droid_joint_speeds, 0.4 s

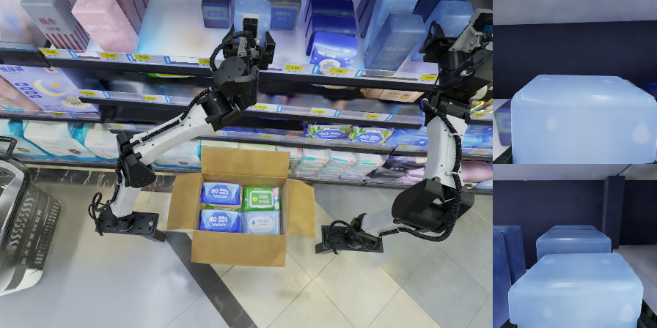R joints -18 88 86 13 -16 3, 478 -506 493, 98 -2 19, -2 -100 0, 70. L joints -58 124 130 13 -57 18, 416 1 494, 98 0 19, 1 -100 -2, 77. Camera -149 -21 966, 39 1 -92, 7 -100 2

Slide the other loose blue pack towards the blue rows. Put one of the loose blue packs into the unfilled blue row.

[0.01, -0.01, -0.02, 0.05, 0.03, -0.01, 0.33, 0.00, 0.00, 0.00, 0.00, 0.00, 0.00, 0.27]
